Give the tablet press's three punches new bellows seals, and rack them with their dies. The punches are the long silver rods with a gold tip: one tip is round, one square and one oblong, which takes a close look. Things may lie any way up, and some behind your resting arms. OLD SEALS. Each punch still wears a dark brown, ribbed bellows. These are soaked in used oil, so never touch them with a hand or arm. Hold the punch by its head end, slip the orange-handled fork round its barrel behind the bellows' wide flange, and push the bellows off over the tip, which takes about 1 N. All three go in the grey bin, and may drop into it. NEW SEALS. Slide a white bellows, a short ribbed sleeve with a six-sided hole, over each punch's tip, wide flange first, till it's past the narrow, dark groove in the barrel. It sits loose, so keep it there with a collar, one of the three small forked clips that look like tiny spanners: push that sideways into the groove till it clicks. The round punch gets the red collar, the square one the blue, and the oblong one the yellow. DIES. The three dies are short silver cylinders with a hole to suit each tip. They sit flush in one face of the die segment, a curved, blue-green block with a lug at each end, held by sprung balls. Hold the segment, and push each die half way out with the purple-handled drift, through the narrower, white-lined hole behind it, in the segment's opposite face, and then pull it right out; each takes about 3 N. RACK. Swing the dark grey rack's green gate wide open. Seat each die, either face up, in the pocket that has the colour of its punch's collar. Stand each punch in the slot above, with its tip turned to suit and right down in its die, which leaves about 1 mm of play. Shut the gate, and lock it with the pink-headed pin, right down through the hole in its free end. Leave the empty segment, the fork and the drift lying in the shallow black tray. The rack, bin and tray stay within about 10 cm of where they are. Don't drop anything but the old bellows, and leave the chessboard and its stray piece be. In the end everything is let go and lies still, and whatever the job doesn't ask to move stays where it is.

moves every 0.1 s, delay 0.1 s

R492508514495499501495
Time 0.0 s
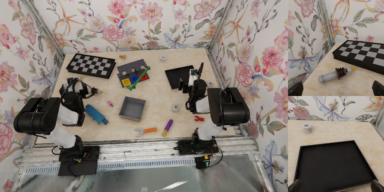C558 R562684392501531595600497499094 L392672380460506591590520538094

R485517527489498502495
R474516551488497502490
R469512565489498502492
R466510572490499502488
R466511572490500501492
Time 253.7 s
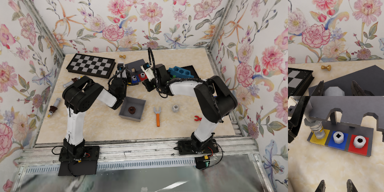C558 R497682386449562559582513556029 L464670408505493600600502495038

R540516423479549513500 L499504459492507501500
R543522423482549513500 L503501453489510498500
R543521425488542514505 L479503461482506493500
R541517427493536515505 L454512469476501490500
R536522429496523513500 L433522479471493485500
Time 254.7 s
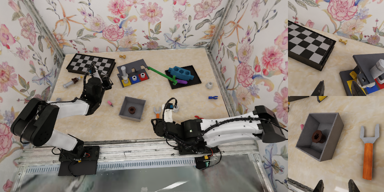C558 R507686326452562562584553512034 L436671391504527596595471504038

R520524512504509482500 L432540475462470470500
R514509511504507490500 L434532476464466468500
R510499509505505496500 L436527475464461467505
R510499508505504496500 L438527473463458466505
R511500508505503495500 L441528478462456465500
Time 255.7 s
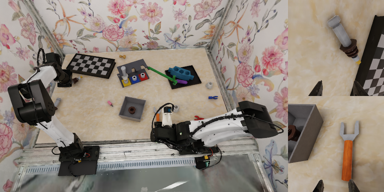C558 R513695327470568567594533508034 L378685392488591540494459591042

R502502500 L463515501478466477500
R501502499 L462514505482470480500
R501502499 L473522500484478485500
R501502499 L484531494484485488500
R501502499 L499528483485492491500
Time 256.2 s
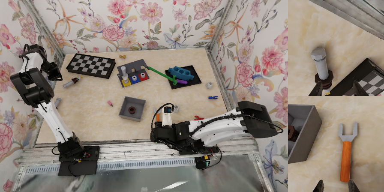C558 R513695327471568567594532508034 L358689404498596527452476584042

R501502499 L505519481487496493500
R501502499 L507508481491498496500
L505502484493499498500
L504502485493499498500
L504503484493499498500
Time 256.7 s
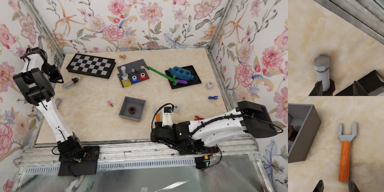C558 R513696327471568567595532508034 L358695403503598521447484583042

L504502486494499498500
L503501490495499499500
L501501493497500500500
L500500496
L499500498
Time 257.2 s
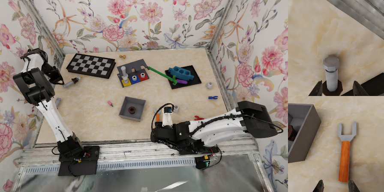C558 R513696327471568567595531508034 L360695400505599516446489584042

hold
hold
hold
hold
hold
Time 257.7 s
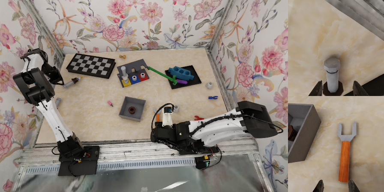C558 R513696327471568567595531508034 L360696400505599515446490584042

hold
L499498502
L500497502
R500506502499502495500 L500508501499500499500
R500512504499503491500 L501519499496500498500
R499517506498503487500 L502528498495500497500
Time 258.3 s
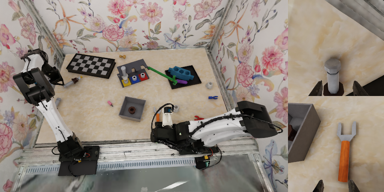C558 R514696327472569567595531508034 L360696399505599515446490584042

R496515507498504487500 L502536497493500495500
R492512507499504490500 L503538497492500495500
R490511507499503491500 L503534497493500495500
R493510506499503492500 L502521499496500497500
R495508506499503493500 L501511501
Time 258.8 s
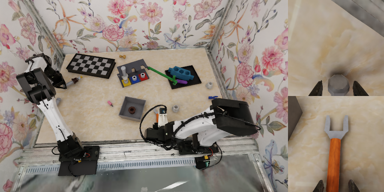C558 R515705330492574567600508503034 L360705398508599508446497584042

R494505505499502495500 L500507502499499498460
R495505504500502496500 L500507502499500498460
R496503503 L501507502499500498474
R496501502 L501507502499500498474
R497500501500500499466 L501507501499499498474
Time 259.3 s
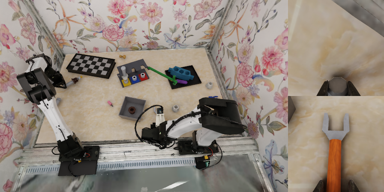C558 R514708331498574567600502501034 L360705398508599508446498584027

R497500501499500499466 L501507500
R497500501499500499485 L501507499
R497500501499500499485 L500507499
R497500500499500499485 L500491499502500501490
L500476500505500502490
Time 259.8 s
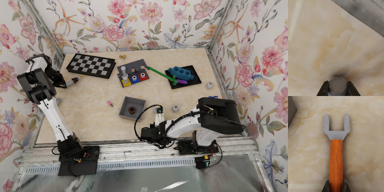C558 R514707331498574567600503500016 L360705399509599508446498584027

L500459500509500504490
L500442500512500505490
R501492499501500505490 L500428501514500507490
R500483499501500511490 L498420504517500508490
R500474500502500517490 L499437502513500506490
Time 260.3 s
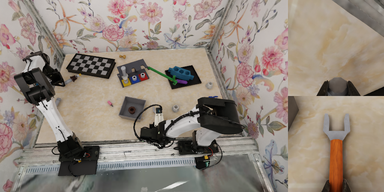C558 R513707331498574567600502501016 L360700398507599512446494584027

R502471500503500520490 L501458499509500504490
R503474500503500518490 L501476498505500502490
R504478500503500516490 L501481497503500501490
R503488500502500510490 L501479498504500502490
R503496500501500505490 L501478499504500502490
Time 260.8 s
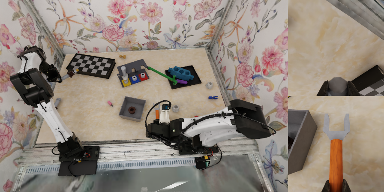C558 R512695331478570568596529501016 L360689399503598519446485583027

R503502500 L500479500505500502490
R503503500 L500481500504500502490
R503503500 L500487500
R503503500 L500497500
R502501501 L500503499
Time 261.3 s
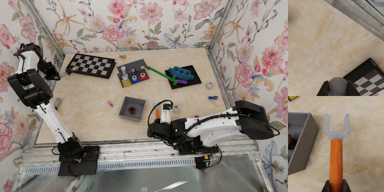C558 R512695331477569568595531501016 L360683398501597523447481582027

L500504500
R498498501 L500504500
R498498501 L500504500
L500504500
L500504500
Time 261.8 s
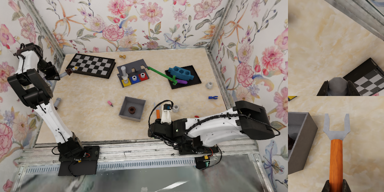C558 R513695331477569568595531501016 L360683398501597523447481582027

L500504500
L500503500
L500503500
L500503500
R500496492501483492490 L516496521512515503490
R501492485501466485490 L532488542525531507490
R499481478505452485490 L556478546534544509490
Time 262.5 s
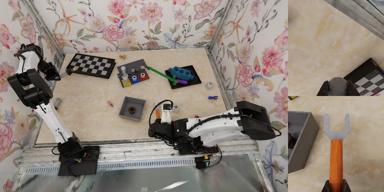C558 R513694331473569567595529508016 L361686399502597525450480584027

R498474475509445487490 L575459549541551511490
R497466479514450491490 L584445543546553513490
R496460484517458494490 L584441537548553514490
R490470494511472489490 L583444527549552514490
R484478502505484485490 L583446521549551514490
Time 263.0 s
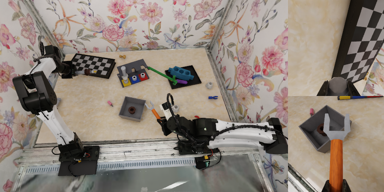C558 R513680326443560556579521558016 L391682408517583552507446584027

R478481508500493486490 L584446512550549515490
R477485509498498489490 L585442505552548515490
R484488505498499496490 L585438496555547514490
R490489501 L583434490557546513490
R494491499499498503490 L580434482559545512490
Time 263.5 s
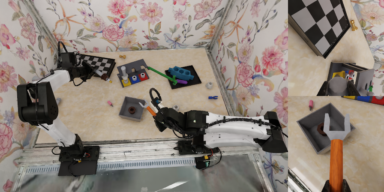C558 R508676330452569554578505563016 L423675405544561567554423535027

R494490498499498504490 L579433475560544511490
R494491498499498503490 L576434465562542509490
R493492498499498503490 L573434458563541508490
R494492498499498503490 L568435450565539506490
R495494499 L563435444566538504490
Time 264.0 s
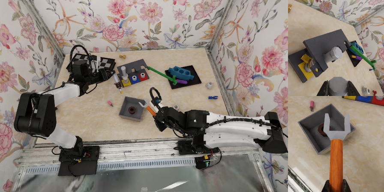C558 R507676329451569554577505563016 L450666394570536562564430469027

R497497499 L557437437568536501490
R499498500 L552439431569535499490
L545446426565533496490
L540452424561531493490
L532475439545525494490
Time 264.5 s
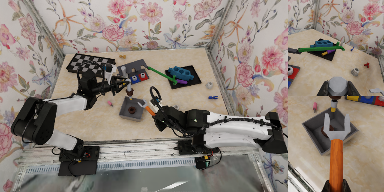C558 R506674329449569552576507564016 L475656368594508533534476409027

L526496456531520496490
L518511481518512499490
L512521498508506501490
L507509502507503499490
L504494500509502497490
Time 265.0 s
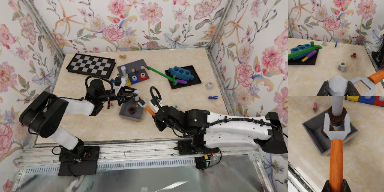C558 R506674329449569552576508564016 L484662356599506513514494401027

L503482499511502495490
L503480499511502495490
L503481499511502495490
L503481499511502495490
L502482499510501495490
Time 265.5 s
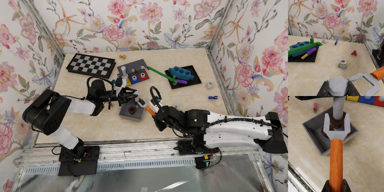C558 R506674329449569552576508564016 L485665357599507513513494401027

L502484500508501496490
L501488500505501497490
L501492500503500498490
L501495500
L500497501
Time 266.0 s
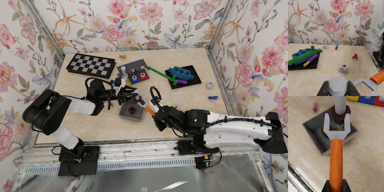C558 R506674329449569552576508564016 L485661357599503512512501401027

L500499501
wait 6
R497501505500502497490
R495502510499504495490
R492502514498505494490
R491505515497505493490
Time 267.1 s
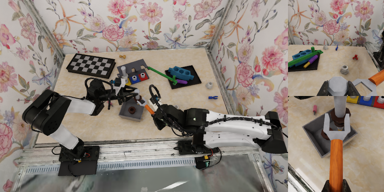C558 R505673331451569553578507563016 L485660356599502512512502401027

R490503514498504494490
R488499513498503496490
R486496513499503497490
R485497514499503497490
R490500509499502497490
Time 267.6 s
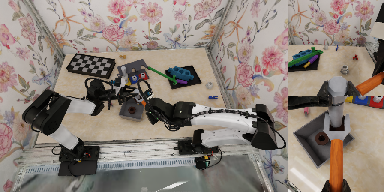C558 R500673337460574554582502558016 L485660356599502512512502401027

R496502505
R500511501498501496490
R501518500497500494490
R501524500496500491490
R500526499496500490490
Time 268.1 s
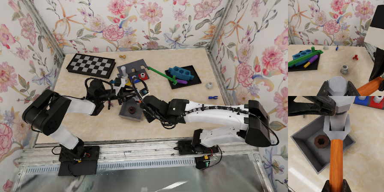C558 R498675339464576553583500556016 L485660356599502512512502401027

R500526499496500490490
R501526498496500490490
R503527498495500490490
R503528498495500489490
R503521497496500492490
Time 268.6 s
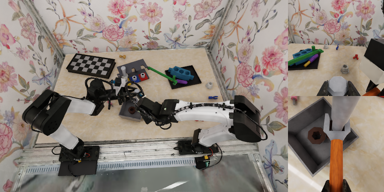C558 R497683339472582550582493556016 L485661357599503513513501401027

R503512498497500495490
R503505498499500497490
R502504498
R503505497
R503505497
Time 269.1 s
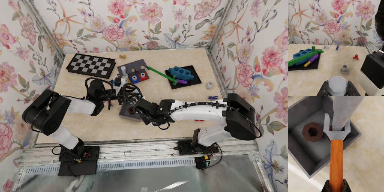C558 R497686339476584549582491557016 L485661357599502513513501401027

R504505498499500497490
R504505498
R504504498
R503503499
R502502499
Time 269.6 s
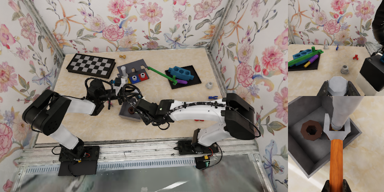C558 R497687339477584549582490557016 L485660357599502513513501401027

R502501499
hold
hold
hold
hold
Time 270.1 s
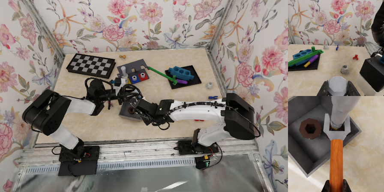C558 R498687339478585548582489557016 L485660357599502513513501401027

R506497488501497503490 L497487496502500498490
R512495477502494506490 L494475491504500496490
R518491473503498514490 L489471491497497497490
R519486478504505520490 L486478493486494499490
R517482490503520530490 L479506500464488503490
R515480499502532539490 L473532508446483507490
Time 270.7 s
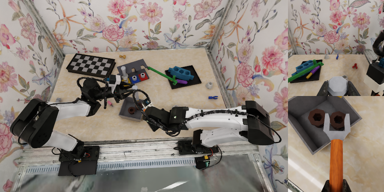C558 R504684330466580550581498559016 L483647353599495513513504401027

R515492506499542541490 L466549514433477508490
R516504510496547540490 L462554516428473508490
R516529510496541522490 L460554513427470506490
R516547507497534505490 L459555511427468505490
R511546505498523493490 L459555509428466504490
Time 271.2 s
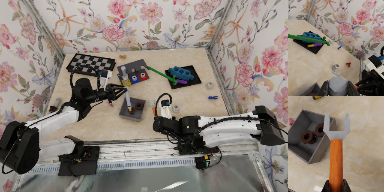C558 R511687330465568564593531519016 L470654356592513536537444426027

R506536505500514489490 L459552508429465503490
R502521505501508492490 L459544507433463502490
R496512505502505493490 L459539505435461502490
R495511504501503492490 L460538501437460503490
R496512504501502491490 L460537499437460504490
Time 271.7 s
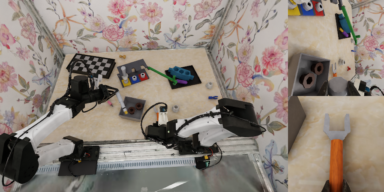C558 R514703330489574566599511504016 L457665360574546549551414504027

R499510503501501492490 L460539497437459506490
R500508503502501493490 L460540493438458508490
R499503503502500496490 L461537490439458511490
R499500503502500498490 L461535487441458512490
R500498503502500499516 L463531490445460514490
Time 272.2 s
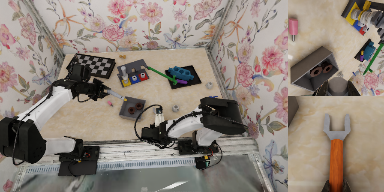C558 R513707330497575566600502503016 L445672365551578537533442575027

R500498503502500499516 L464529491448462515490
R501498502501500499514 L471524494457470513490
R501498502 L476521495465476511490
R500491499502498504500 L482516487475485508490
R500483496502497510500 L487513481481491506490
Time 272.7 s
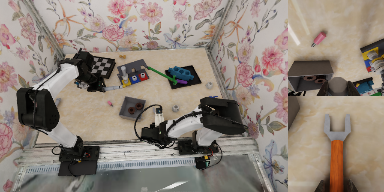C558 R513707331496575566600502503031 L437678372532593515504483599027

R500476492502495516500 L490510478485494505490
R503476490502494518500 L491509479487496504490
R506483488500489512500 L492509482488497504490
R507490486499485506500 L493508483489498503490
R514495493497480496500 L493508485490498503490
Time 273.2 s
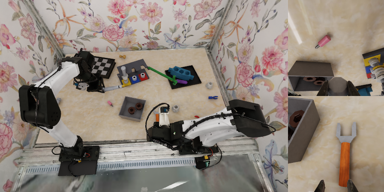C558 R512697328475570567596525511031 L436679370530595510499490599027

R520500498495477489500 L495506487492499502490
R529503511494477480507 L496503491495499501490
R534505517492477473506 L498501494497500501490
R534507519489475469509 L499501497
R530503518485471469506
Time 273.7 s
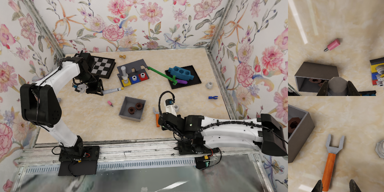C558 R522692336475574562596514523038 L434680367528596503497498600027

R523497518482468475509
R521496519479465479506
R523495524479471487508
R527493531481479494506
R517505522481484498500
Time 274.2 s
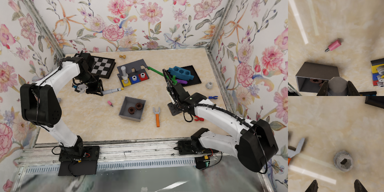C558 R538691350494591540591488539051 L434680366528596503497498600027

R505516511481486500500
R492517498485487502500
R491510494491491504500
R491499496497495506500
R491496498499497507500
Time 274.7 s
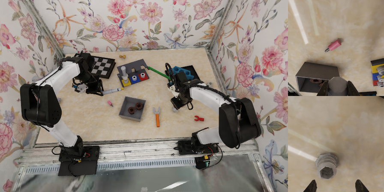C558 R544696356499598522586490550053 L434680366528596503497498600027

R491496499499497507500
R492496499499498506500
R492497499500498505500
R494497499500499504500
R497499499
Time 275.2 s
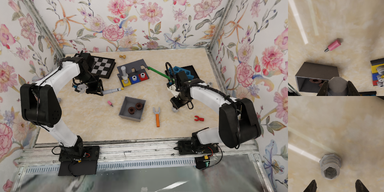C558 R542695355494598521585494552053 L434680367528596503497498600027

hold
hold
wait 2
R500509499496500498500
R498517499492499497500
R498524499488499496500
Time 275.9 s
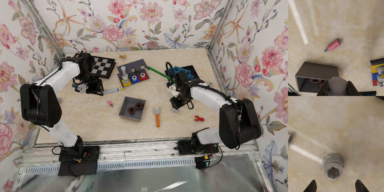C558 R541695355493598519585496552053 L434680367528596503497498600027

R498527500487499495500
R497523500489499496500
R497519500491499497500
R497515500493499498500
R497512501495499498500
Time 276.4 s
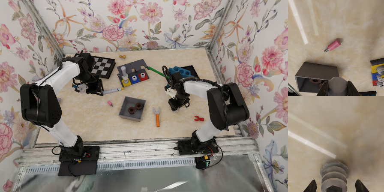C558 R541704355498600504585500553053 L434680367528596503497498600027

R497508500496499498500
R497505500
R498504499499499499460
R499504499499499499460
R499504498499499499465
